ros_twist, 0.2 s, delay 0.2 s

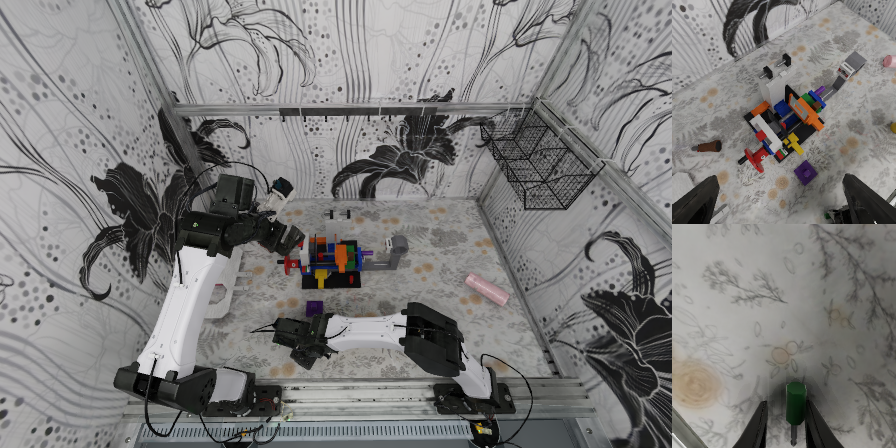R 123 148 20, 16 22 -96, 85 -53 3, 29. L 309 179 359, 55 -45 -70, -63 -77 0, 90. Camera -129 58 895, 64 0 -77, -1 -100 -1

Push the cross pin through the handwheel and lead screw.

right_twist: {linear: {x: 0.002, y: -0.001, z: 0.000}, angular: {x: 0.00, y: 0.01, z: 0.01}}
right_gripper: {position: 0.000}
left_twist: {linear: {x: 0.000, y: 0.000, z: 0.000}, angular: {x: 0.00, y: 0.00, z: 0.00}}
left_gripper: {position: 0.091}
